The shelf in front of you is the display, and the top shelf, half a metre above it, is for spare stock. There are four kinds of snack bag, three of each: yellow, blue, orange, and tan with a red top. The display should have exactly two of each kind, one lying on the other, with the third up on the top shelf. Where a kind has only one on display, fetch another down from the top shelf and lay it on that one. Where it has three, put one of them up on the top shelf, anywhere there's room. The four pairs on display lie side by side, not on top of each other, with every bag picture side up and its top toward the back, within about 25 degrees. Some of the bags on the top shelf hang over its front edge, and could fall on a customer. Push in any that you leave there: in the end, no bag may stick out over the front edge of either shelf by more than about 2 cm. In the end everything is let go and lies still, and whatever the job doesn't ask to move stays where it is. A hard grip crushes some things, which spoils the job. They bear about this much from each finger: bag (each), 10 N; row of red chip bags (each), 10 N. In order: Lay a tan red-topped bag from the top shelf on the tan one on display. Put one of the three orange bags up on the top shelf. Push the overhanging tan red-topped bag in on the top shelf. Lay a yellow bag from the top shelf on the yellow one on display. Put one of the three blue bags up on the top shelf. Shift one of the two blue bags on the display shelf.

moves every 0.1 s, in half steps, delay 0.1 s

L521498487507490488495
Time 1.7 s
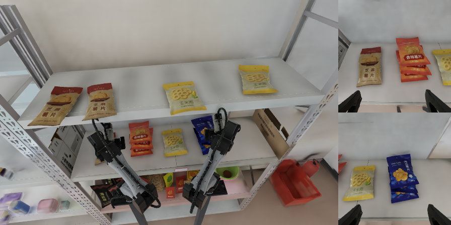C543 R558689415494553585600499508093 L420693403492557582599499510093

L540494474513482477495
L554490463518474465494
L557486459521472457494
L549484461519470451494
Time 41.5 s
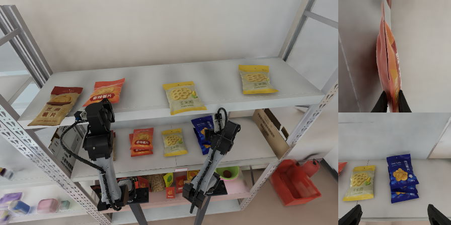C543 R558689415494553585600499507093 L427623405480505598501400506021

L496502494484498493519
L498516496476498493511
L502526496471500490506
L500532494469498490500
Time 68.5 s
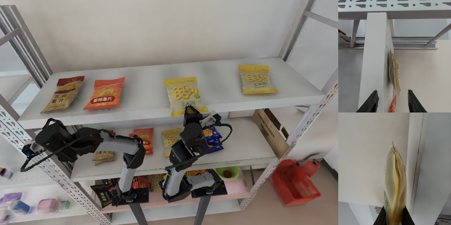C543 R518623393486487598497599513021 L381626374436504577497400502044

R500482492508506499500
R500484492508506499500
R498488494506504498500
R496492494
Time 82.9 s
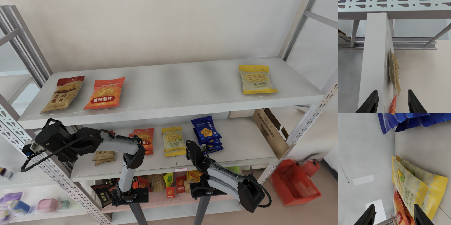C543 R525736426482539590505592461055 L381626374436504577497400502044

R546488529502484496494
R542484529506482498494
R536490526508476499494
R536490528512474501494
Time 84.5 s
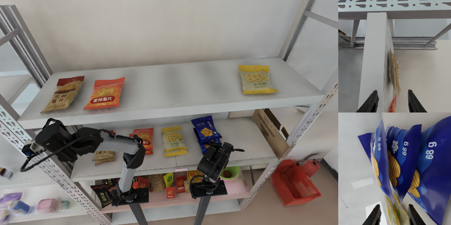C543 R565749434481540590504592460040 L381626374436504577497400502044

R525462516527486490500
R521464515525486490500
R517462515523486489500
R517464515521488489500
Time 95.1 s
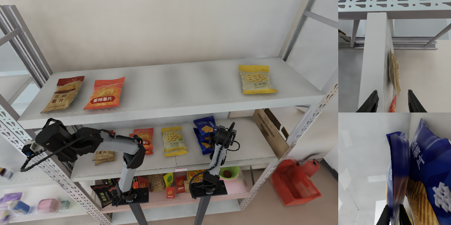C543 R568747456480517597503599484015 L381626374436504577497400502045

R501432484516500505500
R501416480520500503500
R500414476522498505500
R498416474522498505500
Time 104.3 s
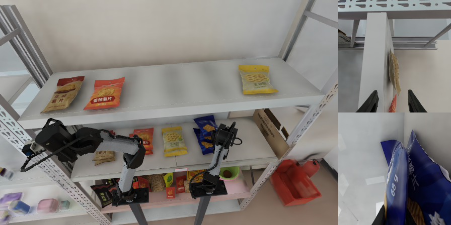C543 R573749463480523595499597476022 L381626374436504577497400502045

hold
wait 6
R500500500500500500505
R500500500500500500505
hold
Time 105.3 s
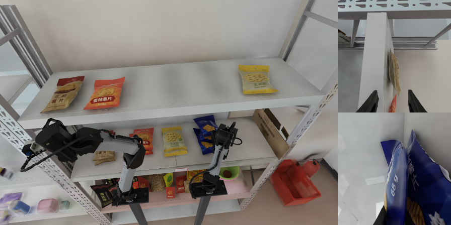C543 R573749463480523595499597476022 L381626374436504577497400502045

hold
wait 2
R500500500500500500494
R500500500500500500494
hold
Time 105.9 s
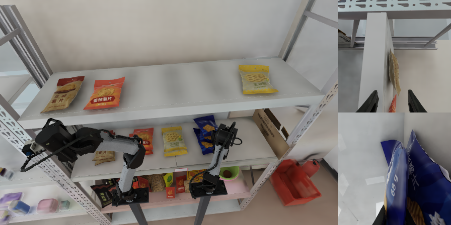C543 R573749463480523595499597476021 L381626374436504577497400502045

hold
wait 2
R502476496508500502500
R503452490516502503500
R503428484524502503500
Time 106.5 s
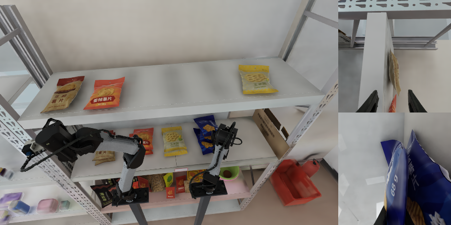C543 R573749463480523595498597476020 L381626374436504577497400502045

R501410478532500502500
R502396474536498498500
R500392472538496498500
R496418476528496498500
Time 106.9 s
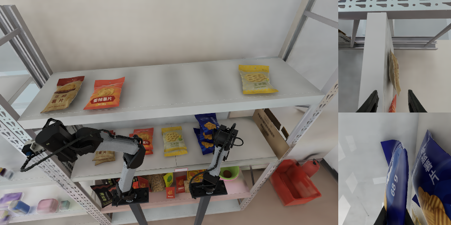C543 R574740461481512597495599487020 L381626374436504577497400502045

R493442484520496497500
R493466488512496497500
R495478490508498499500
R497480490506498496500
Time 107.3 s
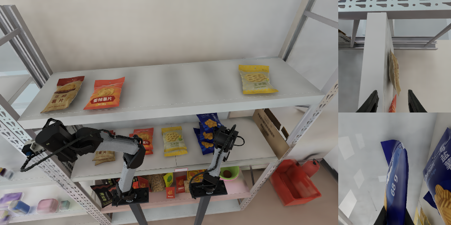C543 R574733460480504598495600495020 L381626374436504577497400502045

R497482490506498496500
R499484492506500496500
R500488494
R500494498
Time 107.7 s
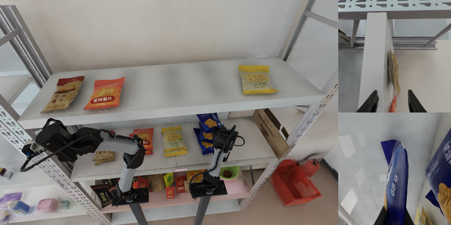C543 R573732459479502598496600497020 L381626374436504577497400502045

hold
hold
hold
hold
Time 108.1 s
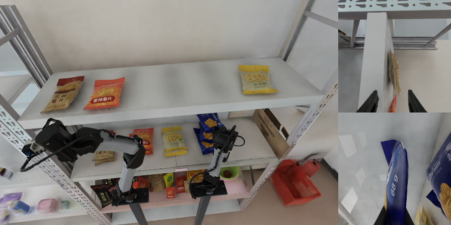C543 R573731458479501598497600498020 L381626374436504577497400502045

hold
R507476484498510500500
R512452469498518500500
R517434457498526500500
R525440455494532502500
R529468456486534507500
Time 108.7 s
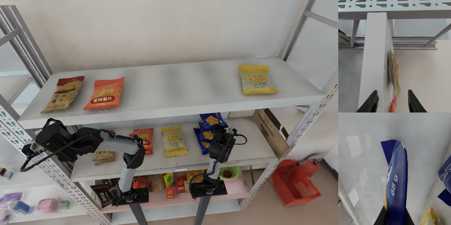C543 R573717453485495599501600505020 L381626374436504577497400502045

R531486456481536513500
R533496454479538515500
R531498452479538515500
R531498448479540515500
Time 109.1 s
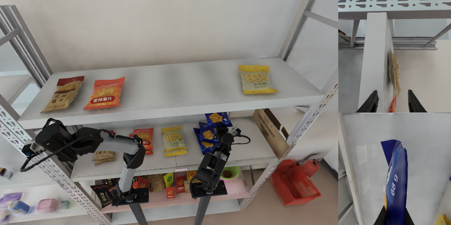C543 R575704444500491600504600509020 L381626374436504577497400502045

R531494446479540515500
R530486440479540515500
R528474436481540513500
R523466425483542511500
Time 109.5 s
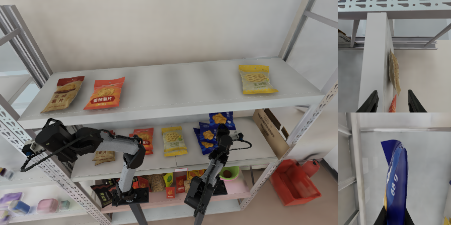C543 R576696433517491598503600508020 L381626374436504577497400502045

R519464417483542511500
R514468405483544513500
R511466394483546513500
R506474398483540513500
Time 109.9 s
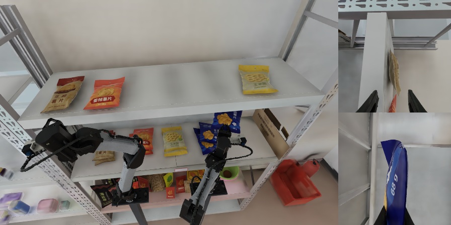C543 R576683419535489593504599510020 L381626374436504577497400502045

R506484408483536511500
R507496416481532511500
R510508438481526511500
R504500436486524507500
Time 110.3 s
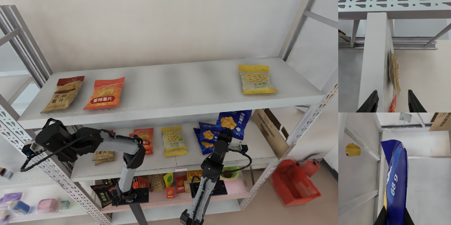C543 R575676404549491586502600509020 L381626374436504577497400502045

R502494430488522505500
R497480418490524503500
R498482432492518503500
R502486428492522501500
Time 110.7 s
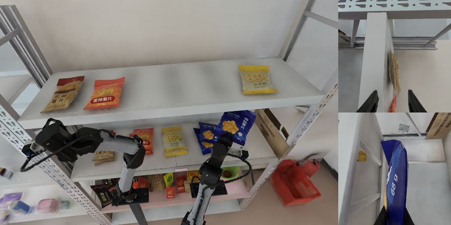C543 R574673396555493583501600507020 L381626374436504577497400502045

R505494426490522503500
R499486414490520503500
R500486430492516501500
R502492428492516501500
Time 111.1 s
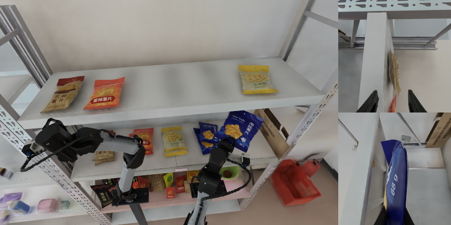C543 R573666383563492577501600509020 L381626374436504577497400502045

R504500428490518501500
R501494414490518499500
R500494428492516500500
R502494428492514500500
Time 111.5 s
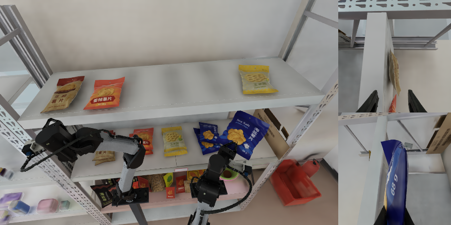C543 R572662371568490572502599511020 L381626374436504577497400502045

R504496430490512499500
R503490420492512498500
R506494438490510497500
R506470442492508498500
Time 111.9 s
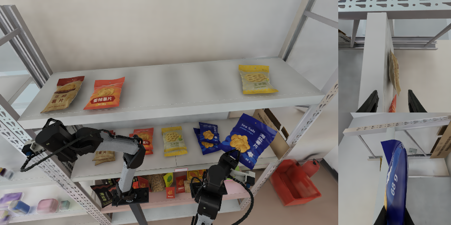C543 R570657358571486569505599516020 L381626374436504577497400502045

R502444442492504496500
R498404462496496494500
R498386496497490492500
R498392558486478493500
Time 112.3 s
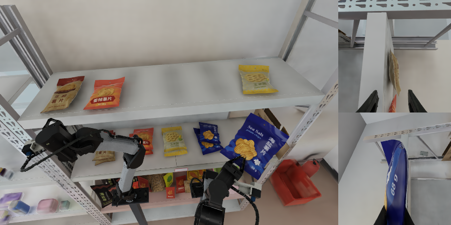C543 R568644343571475566509596527020 L381626374436504577497400502045

R496398602480468495500
R487412639474458494500
R480424657474450494500
R477448649474452496500
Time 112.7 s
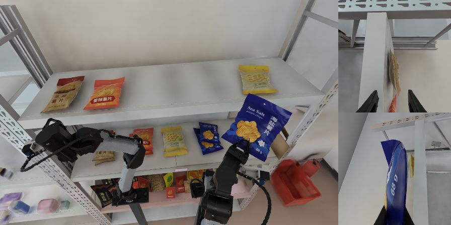C543 R567625353562474574509596526020 L381626374436504577497400502045

R474458631478454497500
R473464613484458497500
R477476583488468499500
R477480585488468499500
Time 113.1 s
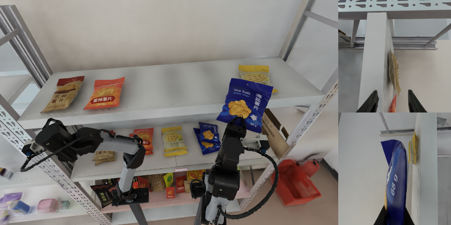C543 R564618371545481587506598519020 L381626374436504577497400502045

R476480591488468499500
R473478605486464501500
R480484593486470501500
R476486597486470501500
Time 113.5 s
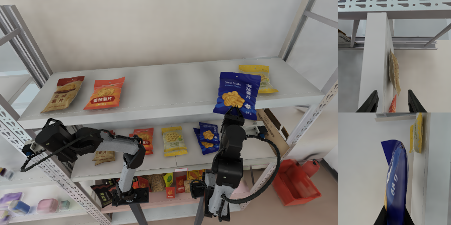C543 R561614381532484593504599516020 L381626374436504577497400502045

R472490596486468501500
R468488598488464501500
R473490582490470501500
R471500586488472501500
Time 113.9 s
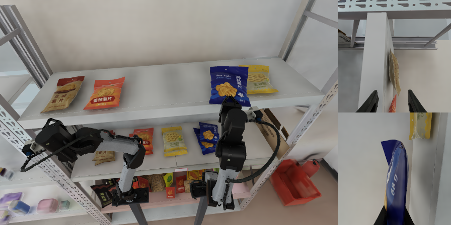C543 R558612394518490598501599510020 L381626374436504577497400502045

R471504586486474501500
R466504588486472501500
R469504578488476499500
R476520567488482499500
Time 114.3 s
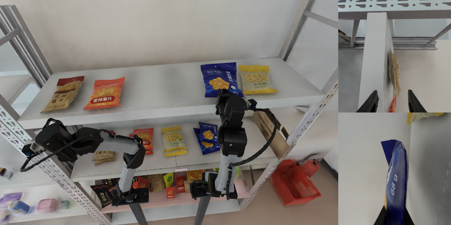C543 R554612406506496600500600504020 L381626374436504577497400502045

R481528549488488499500
R490530537488494499500
R498524528492498500500
R502520524494500500500
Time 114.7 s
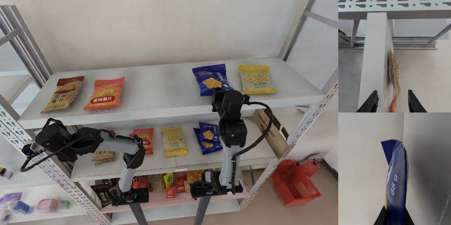C543 R550617413497504600500600496020 L381626374436504577497400502045

R499518524494498500500
R493512522496496498500
R493510520496496498500
R495512522494496498500
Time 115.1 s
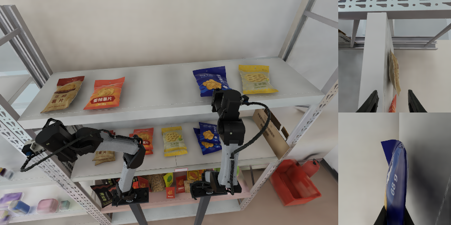C543 R551620416497507600499600493020 L381626374436504577497400502045

R497512520
R497510518492498498512
R497510516486498497512
R497508512484498497517
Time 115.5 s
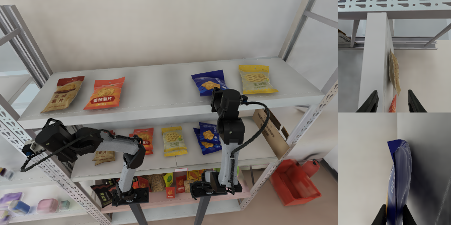C543 R550621416497508600499600492027 L381626374436504577497400502045

R497518514478498497511
R497534518472498498506
R499538516468498496500
R497540516472498496500
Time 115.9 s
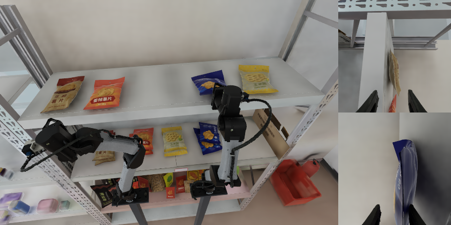C543 R550617416497510599499600490041 L381626374436504577497400502045

R497542514476498497500
R497544512478498497500
R497536510482498497500
R497530512486498497500
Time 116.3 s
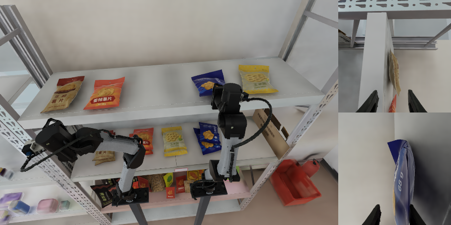C543 R550619417496515599499599485041 L381626374436504577497400502045

R497524512488498497500
R497516512492498498500
R500508508
hold
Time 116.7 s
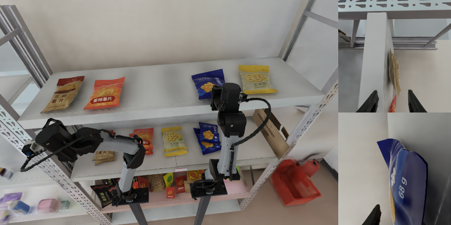C543 R550623418496521598500598479041 L381626374436504577497400502045

R500496498
R500494494
R500492494
R500494496
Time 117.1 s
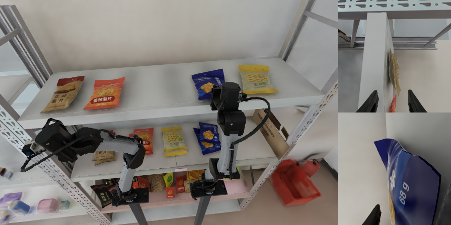C543 R550623419496522597501597478041 L381626374436504577497400502045

R500494498
R500496498
R500496500
hold
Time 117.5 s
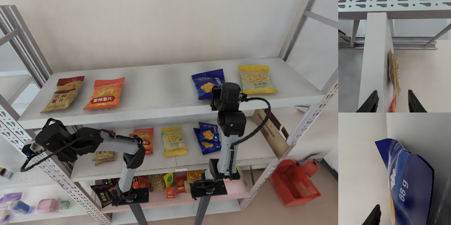C543 R550623418496522597501598478041 L381626374436504577497400502045

hold
hold
hold
hold
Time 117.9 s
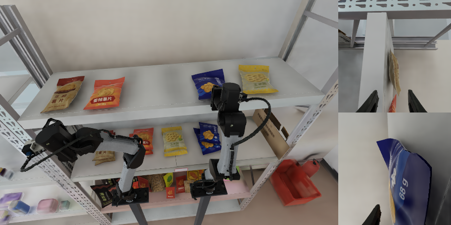C543 R550622418496521598501598479041 L381626374436504577497400502045

hold
hold
R502502472502502500500
R502502442506502500500
R505504416510504501500
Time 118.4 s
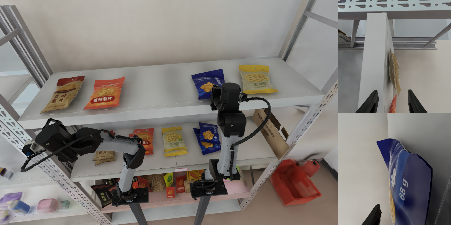C543 R550623418496521598501598479041 L381626374436504577497400502045

R508502402514506501500
R509500418512506501500
R514518433508508502500
R519544453500510502500
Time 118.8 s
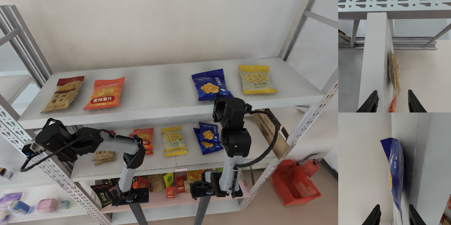C543 R550623401496513599501599487041 L381626374436504577497400502045

R523560453498512504500
R527562456500514504500
R526562464502514504500
R525560478500512504500
